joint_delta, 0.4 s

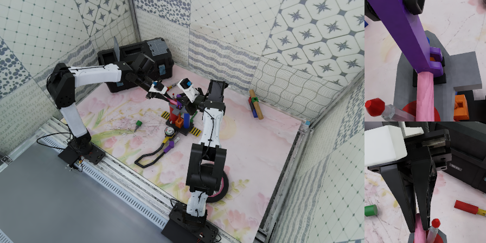R joints 21 99 82 -26 -57 -45, 356 -15 251, 5 93 -37, 100 -2 9, 12. L joints -19 97 73 -27 47 66, 361 58 193, 17 -84 -52, -94 2 -33, 11. Camera -131 -339 964, 46 30 -84, 54 -84 0

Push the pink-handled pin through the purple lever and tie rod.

R526423378637566427488 L506502503493504507489
